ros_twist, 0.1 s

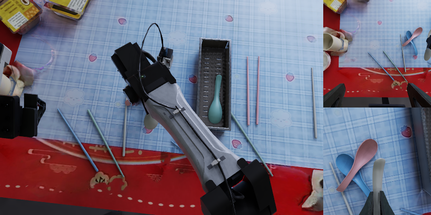R 395 38 88, 31 -8 -95, -18 -98 2, 11. L 270 279 306, 47 1 -88, 0 -100 -2, 92. Camera 153 -3 754, 30 4 -95, 11 -99 -1

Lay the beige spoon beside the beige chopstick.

right_twist: {linear: {x: 0.012, y: -0.132, z: 0.051}, angular: {x: 0.14, y: 0.00, z: 0.12}}
right_gripper: {position: 0.000}
left_twist: {linear: {x: 0.000, y: 0.000, z: 0.000}, angular: {x: 0.00, y: 0.00, z: 0.00}}
left_gripper: {position: 0.092}
